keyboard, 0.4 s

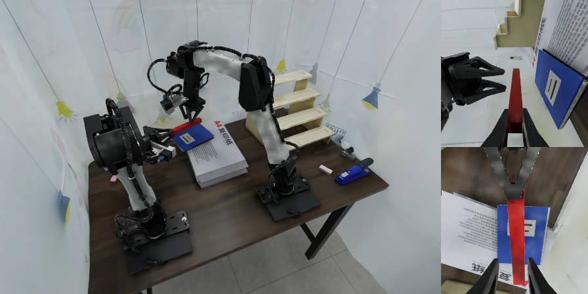R -125 491 686, -16 97 -15, -65 1 76, 34. L -190 519 630, 76 7 65, -6 100 -5, 16. Camera 678, -1 68 73, 100 1 0

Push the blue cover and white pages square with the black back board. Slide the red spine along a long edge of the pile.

R> a3 f14 k1 q2 x1 L> x16
